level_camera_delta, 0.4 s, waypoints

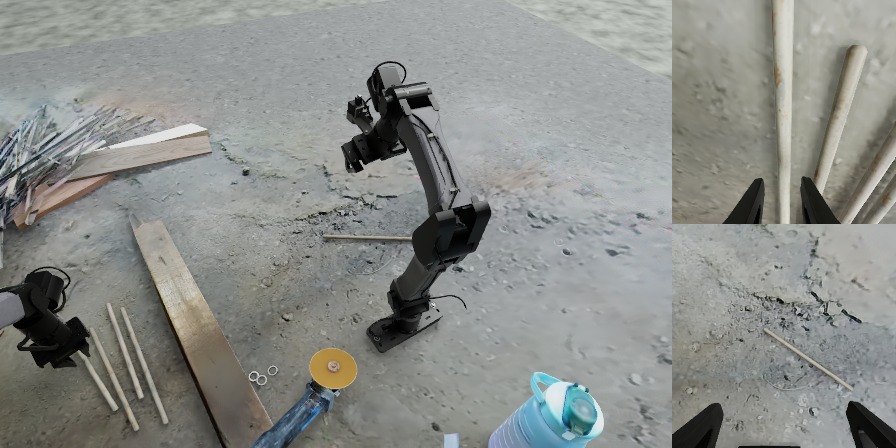R 70 556 704, -26 87 42, 85 0 53, 92. L -601 859 354, 1 100 -2, 69 1 73, 28. Camera 902, 0 74 67, 100 0 0

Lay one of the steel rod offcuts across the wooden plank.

L499530501502499500499
